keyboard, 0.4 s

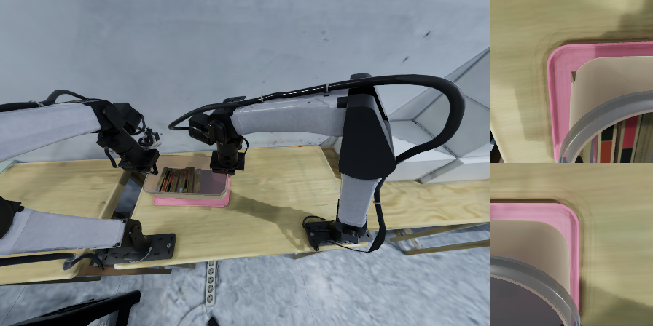R -57 444 276, -8 100 3, 100 8 -2, 2. L -319 444 285, 8 100 3, 100 -8 -4, 2. Camera 531, 0 81 59, 100 0 0

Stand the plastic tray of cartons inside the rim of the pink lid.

R> s1 x2 L> x2
